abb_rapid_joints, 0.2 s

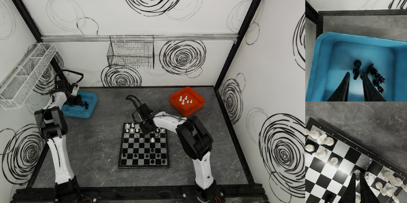R joints 38 115 79 -34 3 9, 354 -36 42, 29 17 -94, 49 -87 0, 8. L joints 16 144 123 -40 9 15, 585 446 41, 50 -1 -87, -2 -100 0, 28. Camera -135 -55 896, 64 -2 -77, -2 -100 0
T_ROB_R: MoveAbsJ [38.2,115.4,78.9,-34.4,2.9,8.5], vmax, fine, tool0;
T_ROB_R: g_MoveTo 8.1;
T_ROB_L: MoveAbsJ [16.3,144.0,122.8,-39.8,9.1,15.0], vmax, fine, tool0;
T_ROB_L: g_MoveTo 28.3;

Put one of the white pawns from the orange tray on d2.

T_ROB_R: g_MoveTo 22.7;
T_ROB_L: MoveAbsJ [16.3,144.0,122.7,-39.7,9.1,15.0], vmax, fine, tool0;
T_ROB_L: g_MoveTo 22.9;
